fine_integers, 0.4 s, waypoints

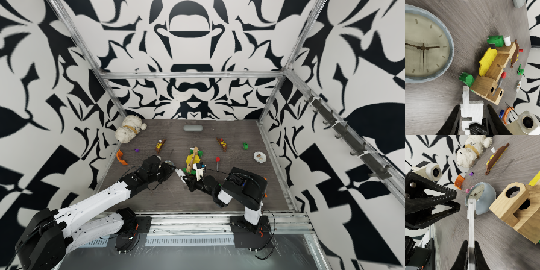R 216 37 73, 45 87 -22, 51 -45 -73, 5. L 252 106 106, 53 -48 -69, 38 -59 71, 29. Camera -54 -57 801, 63 -1 -78, -1 -100 1
21617,3692,7345,-18594,-2252,-8508,524,25238,10633,10556,22680,7655,4948,2853

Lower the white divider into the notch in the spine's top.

21703,3694,8511,-18551,-2354,-8496,0,23426,12199,11687,23255,7492,5053,2938
